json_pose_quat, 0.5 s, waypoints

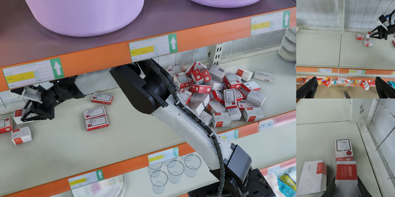R 428 172 38, 9 86 -51, 99 -10 0, 28. L 109 354 239, 85 0 -53, 2 -100 4, 93. Camera -244 3 737, 64 -22 -73, -33 -94 0
{"right": {"position": [0.428, 0.172, 0.038], "rotation": [0.332, -0.646, -0.581, -0.367], "gripper": 0.028}, "left": {"position": [0.109, 0.354, 0.239], "rotation": [0.012, 0.874, 0.020, 0.486], "gripper": 0.093}}

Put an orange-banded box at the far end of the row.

{"right": {"position": [0.426, 0.188, 0.024], "rotation": [0.337, -0.640, -0.584, -0.368], "gripper": 0.017}}
